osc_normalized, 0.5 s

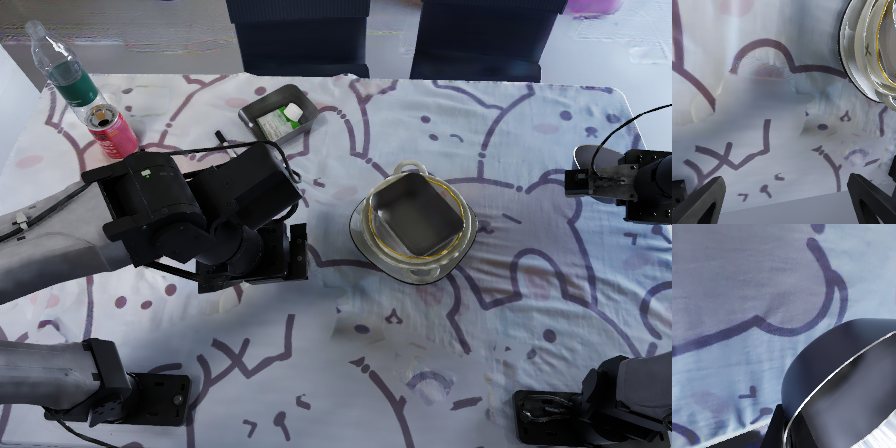R 321 -412 87, 33 -3 -94, 94 -6 33, 5. L 150 107 167, 16 -23 -96, 7 -97 24, 91. Camera -77 -1 737, 46 4 -89, 5 -100 -2

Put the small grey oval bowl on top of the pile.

[-0.013, 0.047, 0.023, 0.043, 0.039, 0.015, 1.00, 0.000, 0.000, 0.000, 0.000, 0.000, 0.000, -1.00]
